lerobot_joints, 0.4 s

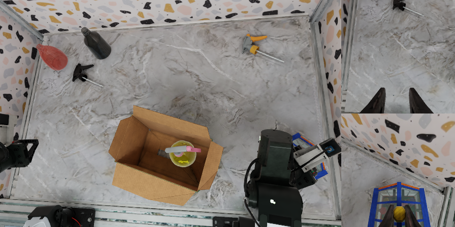R joints -6 55 52 -54 41 42, 213 -436 202, 34 -69 -64, -88 -47 4, 16. L joints 7 57 65 -67 2 4, 233 326 227, 53 2 -85, 4 -100 0, 33. Camera 146 -210 844, 27 18 -95, 4 -98 -17
{"right_j1.pos": -6.0, "right_j2.pos": 55.1, "right_j3.pos": 51.6, "right_j4.pos": -53.7, "right_j5.pos": 40.6, "right_j6.pos": 42.0, "right_grip.pos": 17, "left_j1.pos": 7.0, "left_j2.pos": 56.8, "left_j3.pos": 64.9, "left_j4.pos": -66.8, "left_j5.pos": 1.8, "left_j6.pos": 3.6, "left_grip.pos": 35}

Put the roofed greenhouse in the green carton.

{"right_j1.pos": -5.9, "right_j2.pos": 54.4, "right_j3.pos": 53.0, "right_j4.pos": -52.0, "right_j5.pos": 43.5, "right_j6.pos": 42.3, "right_grip.pos": 0, "left_j1.pos": 7.0, "left_j2.pos": 56.8, "left_j3.pos": 64.9, "left_j4.pos": -66.8, "left_j5.pos": 1.8, "left_j6.pos": 3.6, "left_grip.pos": 35}
